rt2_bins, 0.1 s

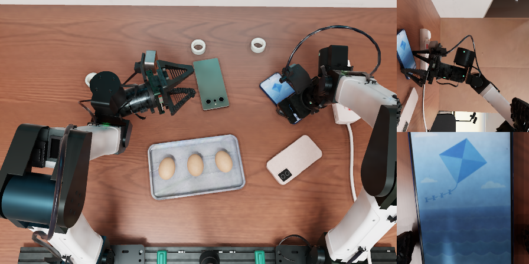R 417 -242 14, 27 20 -94, 60 -80 0, 95. L 389 50 183, 36 -93 -1, 3 0 100, 95. Camera 64 35 785, 32 -1 -95, 0 -100 1

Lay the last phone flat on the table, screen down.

0 128 128 128 128 128 128 14 128 128 128 128 128 129 0
